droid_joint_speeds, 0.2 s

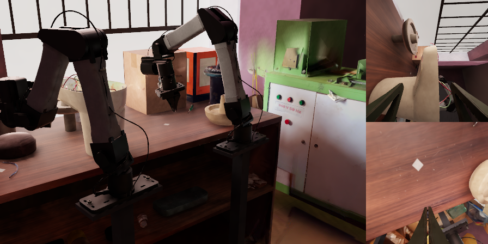R joints 11 105 76 -66 11 34, 309 -220 86, -5 -21 -98, -36 -91 21, 4. L joints 26 101 37 60 79 -86, 375 247 197, 60 -80 -1, 0 -2 100, 91. Camera -697 708 488, 68 -66 -32, -70 -72 0

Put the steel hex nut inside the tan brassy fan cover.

[-0.34, -0.25, -0.25, 0.02, 0.14, -0.32, 1.00, 0.00, 0.00, 0.00, 0.00, 0.00, 0.00, 0.00]
